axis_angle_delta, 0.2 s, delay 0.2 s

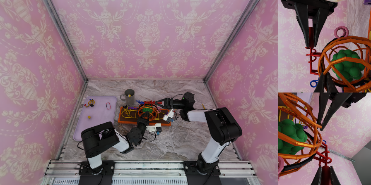R 327 -56 216, 8 100 1, -45 3 90, 15. L 274 10 179, 93 -37 5, 5 -1 -100, 5. Camera -120 58 882, 63 0 -78, 0 -100 0

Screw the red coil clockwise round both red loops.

right position: -0.1 -0.1 0.1; rotation: 0.05 1.00 0.00 35.5; gripper: 0.0
left position: -0.1 -0.1 0.0; rotation: 0.06 0.01 -1.00 0.6; gripper: 0.0
